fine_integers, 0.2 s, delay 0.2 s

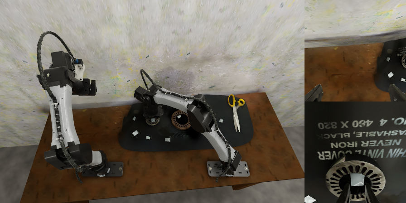R 273 59 31, -1 1 -100, 10 -100 -1, 24. L 270 358 310, 47 2 -88, 1 -100 -1, 93. Camera -200 49 929, 55 1 -84, 0 -100 -2
27326,5943,3064,-31324,-1558,97,2412,27015,35842,30983,-30342,-110,-7545,9320

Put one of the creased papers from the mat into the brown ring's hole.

27375,5970,4439,-31359,-1561,120,3418,27010,35842,30987,-30341,-107,-7545,9320
